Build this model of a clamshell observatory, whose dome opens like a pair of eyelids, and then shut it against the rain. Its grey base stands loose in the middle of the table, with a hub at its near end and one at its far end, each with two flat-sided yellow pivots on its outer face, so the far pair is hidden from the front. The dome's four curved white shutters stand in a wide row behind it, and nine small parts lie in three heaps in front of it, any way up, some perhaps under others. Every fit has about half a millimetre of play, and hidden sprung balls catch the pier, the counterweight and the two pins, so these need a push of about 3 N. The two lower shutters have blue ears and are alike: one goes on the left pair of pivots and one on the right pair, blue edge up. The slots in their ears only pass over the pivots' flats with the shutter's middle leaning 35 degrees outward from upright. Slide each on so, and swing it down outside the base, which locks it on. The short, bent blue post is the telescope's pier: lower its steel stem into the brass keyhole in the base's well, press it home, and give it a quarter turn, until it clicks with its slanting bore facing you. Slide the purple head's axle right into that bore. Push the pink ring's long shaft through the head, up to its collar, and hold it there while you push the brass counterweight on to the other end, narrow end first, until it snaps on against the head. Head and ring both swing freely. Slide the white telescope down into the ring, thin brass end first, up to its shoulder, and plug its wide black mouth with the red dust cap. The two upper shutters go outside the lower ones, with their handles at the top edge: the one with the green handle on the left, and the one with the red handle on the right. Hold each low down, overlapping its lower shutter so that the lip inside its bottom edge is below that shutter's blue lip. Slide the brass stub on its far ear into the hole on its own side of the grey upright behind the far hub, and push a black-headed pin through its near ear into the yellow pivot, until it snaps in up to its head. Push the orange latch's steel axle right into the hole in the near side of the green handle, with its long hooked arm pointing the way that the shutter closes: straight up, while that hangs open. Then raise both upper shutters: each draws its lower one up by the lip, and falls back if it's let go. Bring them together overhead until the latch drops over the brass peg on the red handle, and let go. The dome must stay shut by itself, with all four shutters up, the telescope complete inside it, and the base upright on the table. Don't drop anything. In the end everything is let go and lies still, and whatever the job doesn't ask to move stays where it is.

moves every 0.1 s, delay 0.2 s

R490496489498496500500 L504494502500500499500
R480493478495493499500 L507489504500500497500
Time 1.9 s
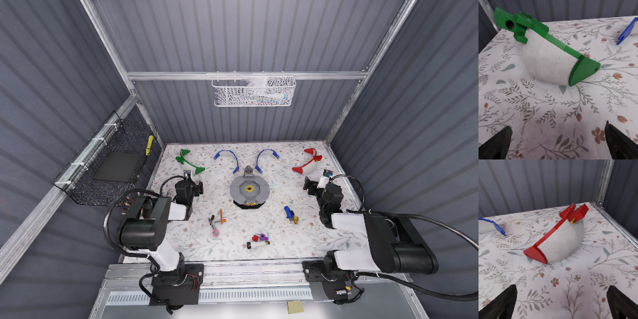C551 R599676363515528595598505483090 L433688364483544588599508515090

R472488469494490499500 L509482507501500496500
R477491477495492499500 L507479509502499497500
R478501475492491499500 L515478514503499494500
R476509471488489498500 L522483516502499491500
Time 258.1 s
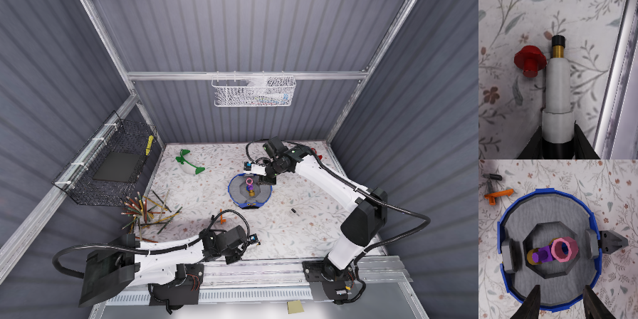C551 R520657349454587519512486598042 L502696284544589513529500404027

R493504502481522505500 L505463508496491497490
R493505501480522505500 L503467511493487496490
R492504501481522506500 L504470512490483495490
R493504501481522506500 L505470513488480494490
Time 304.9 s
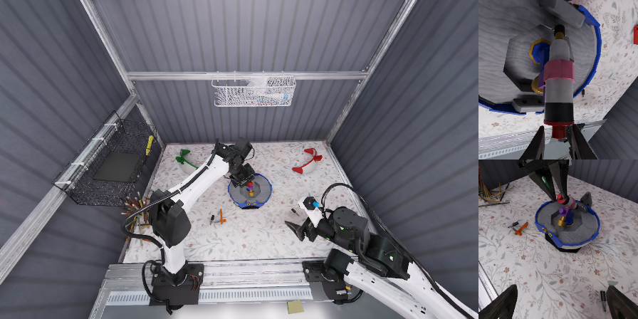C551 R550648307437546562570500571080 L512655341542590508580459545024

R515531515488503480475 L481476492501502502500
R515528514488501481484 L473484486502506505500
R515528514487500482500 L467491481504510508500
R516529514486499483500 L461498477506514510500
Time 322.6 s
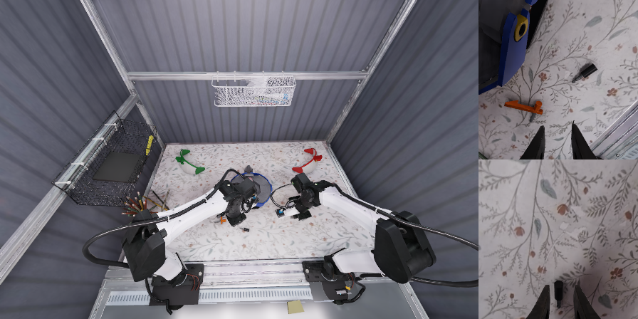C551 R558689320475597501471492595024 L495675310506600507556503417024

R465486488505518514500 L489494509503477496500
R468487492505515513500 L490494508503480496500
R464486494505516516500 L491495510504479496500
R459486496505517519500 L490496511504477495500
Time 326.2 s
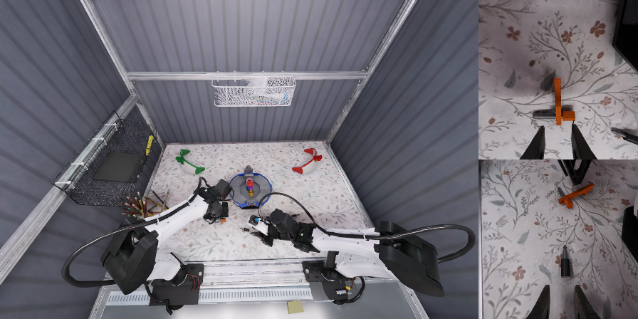C551 R513690303426563523530501595024 L477688318507598516599491511024

R498492504502501502500 L499495506504498500500
R498492504502501502500 L499495506504498500500
R498493504502501502500 L500495505503499500500
R498494503 L500495505503499499500
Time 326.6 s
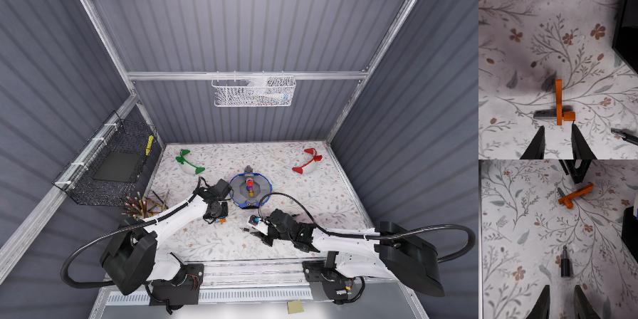C551 R513690303425563523530501595024 L477687318507598517599491512024

R498495503 L500495505503499499500
R498496503 L500495505503499499500
R498496503 L500495505503499499500
R498496503 L500495505503499499500
R498496503 L500496505503499500500
R498496503 L500497504
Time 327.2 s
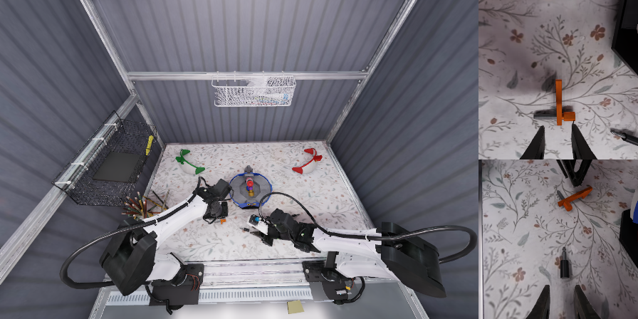C551 R513689303425562523530501595024 L477687319507598518599491512024

R498496503 L500499503
R498496502 L500499502
R498496502 L500499502
R499497501 L501499502
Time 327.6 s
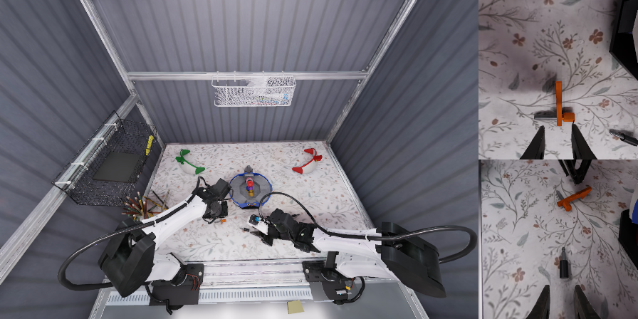C551 R513689303425562524531500595024 L477686319507598519599491512024

R499498501 L501499502
L501499502
L501499502
L501499502
R494506502 L501508504
R490512504 L502515505501500499500
R490515504 L502517504
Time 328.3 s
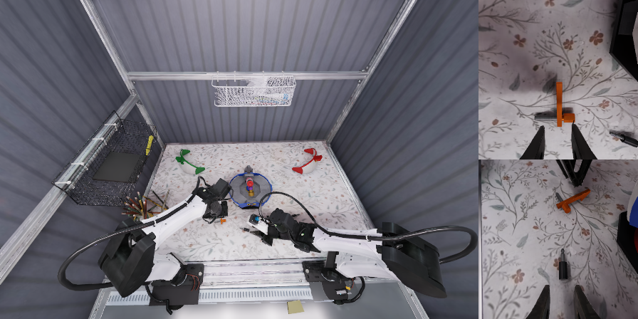C551 R513688303425561524531500595024 L477686319507598520599491513024

R490515502 L500520502
R490511502 L501518502
R490509501 L501516502
R492510501 L500516501
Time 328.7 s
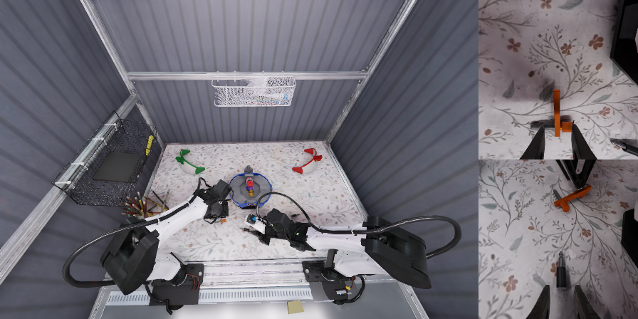C551 R511692305425561525531500595024 L477689321508597522599489513024

R493509500 L500516500
R494509500 L499515499
R495510499 L499515499
R495510499 L499515499
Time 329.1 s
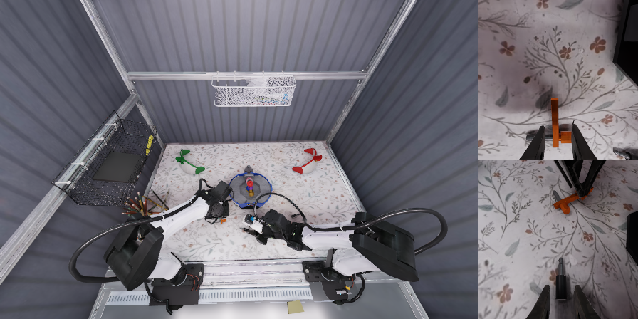C551 R509694306424561525531500595024 L478692322508597522599489513024

R495510499 L499514499
R497508499 L498512499
R498506498 L498509498
R499506497 L498508498
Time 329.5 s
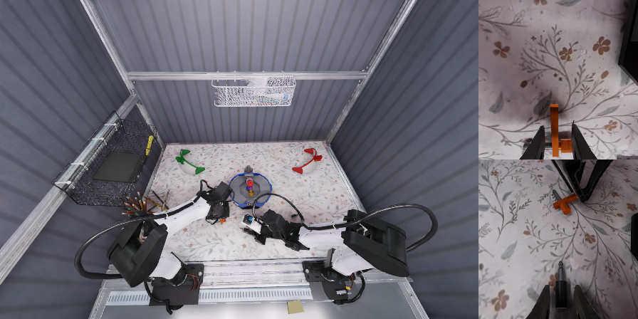C551 R507696306424560525531500595024 L478694322508597522599489513024

R500506497 L498508497
R500507497 L497508496
R501507497 L497508496497500501500
R501508497 L497508496497500501500
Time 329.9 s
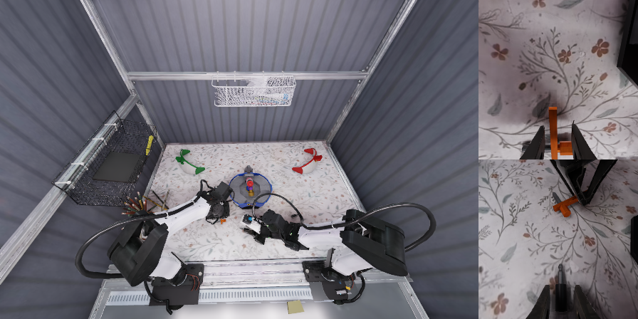C551 R506695306424559526531499595024 L478695323509597523598488513024

R501508497 L497508496497500501500
R501508497 L497508496497500501500
R501508497 L497508496497500501500
R501508497 L498507496
R501507497 L500504497
R501503498 L501502498
R501501498
hold
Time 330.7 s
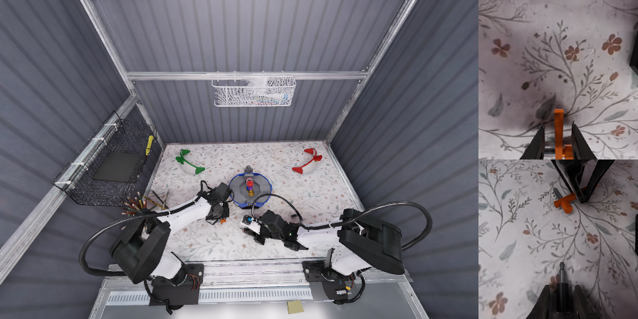C551 R507697306424561525531500595024 L477696322507598521599490513024

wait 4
R502503500
R503504501
R503504501
R504505500
R504505500
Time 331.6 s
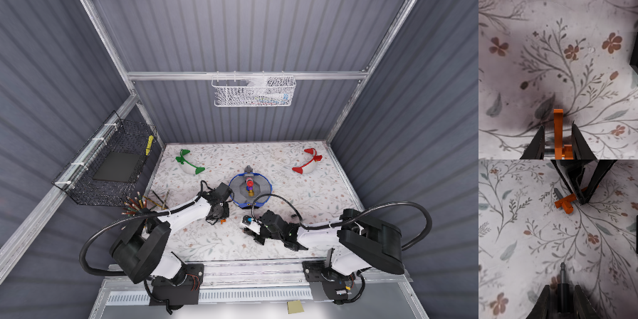C551 R506697306424560525531500595024 L477697322508598520599489513024

R504505500
R504505499
R504505499
R504505499500500499476 L500500500500500500477
R504505499500500499476 L500500500500500500477
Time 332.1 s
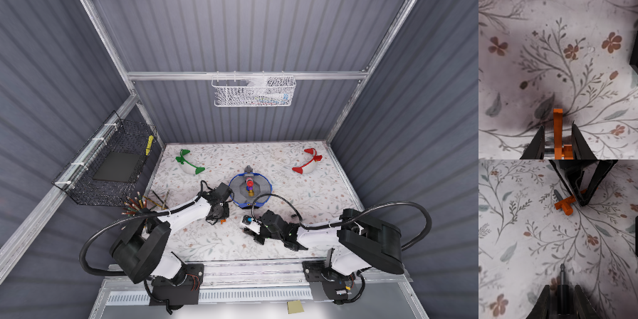C551 R506697306424560525531500595024 L478697322508598520599489513024

R504505499499500499489 L500500500500500500491
R504505499499500499489 L500500500500500500495
R504505499499500499489 L500500500500500500495
R504506499 L500500500500500500495
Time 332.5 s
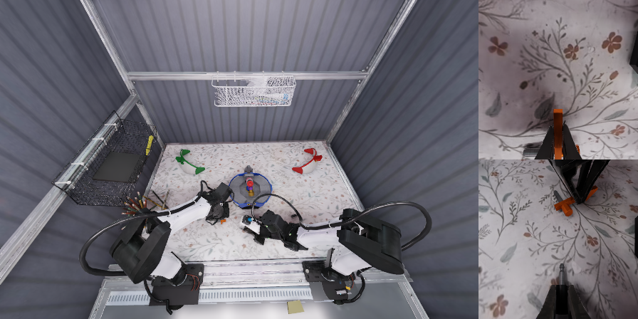C551 R506697306424560525531500595012 L478697322508598520599489513007

R504505499
R504505499
R504505499
R504505499
R504505499
R504505499
R504505498
R503504498
R503504498
R503504498
R503504498
R503504498
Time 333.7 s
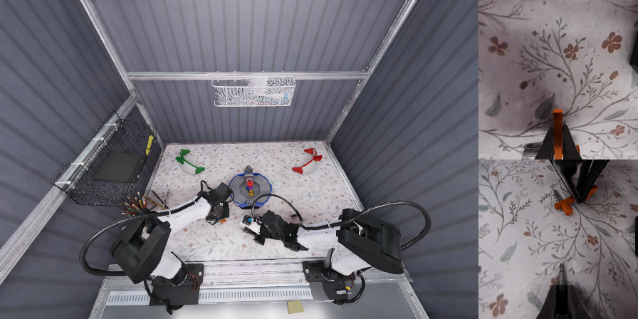C551 R506697306423559525531499595012 L478697322508598520599489513007

R503504498
R502504498
R502504498
R502504498
R502504498
R502504498
R502504498
R502504498
R502504498
R502504498
R502504498
R502504498
R502504498
R503494499 L500490498
R504484499 L500479496
R510474502500503499490 L499469486
